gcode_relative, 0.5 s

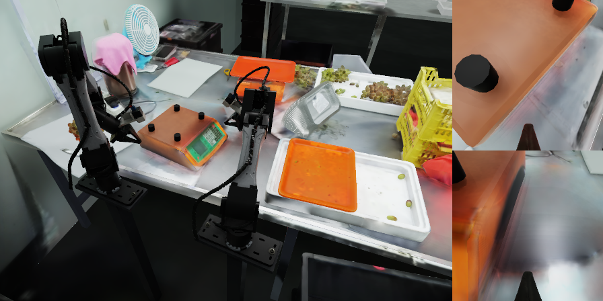R 510 58 39, -8 85 -52, 99 10 3, 0. L 223 287 77, 37 -55 -74, -81 -58 2, 0. Camera -364 -346 731, 68 32 -66, 42 -91 0

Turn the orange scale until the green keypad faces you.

T1 G91 G1 X1.7 Y-1.4 Z0.1 A0.1 B-0.2 C-0.4 S0.0
T2 G91 G1 X0.0 Y-0.7 Z0.0 A0.3 B0.0 C-0.2 S0.0
